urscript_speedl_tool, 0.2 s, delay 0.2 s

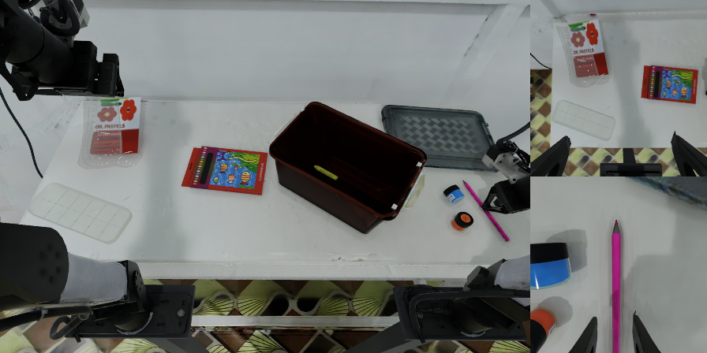R 530 620 363, -7 97 24, 97 1 25, 29. L -273 333 399, 1 88 48, 100 1 -2, 92. Camera 654, 1 82 58, 100 -2 0

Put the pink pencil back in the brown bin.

speedl(in_tool([-0.013, -0.005, 0.032, 0.01, -0.01, 0.00]), a=5) # right
rq_move(171) # right
speedl(in_tool([0.000, 0.000, 0.000, 0.00, 0.00, 0.00]), a=5) # left
rq_move(0) # left
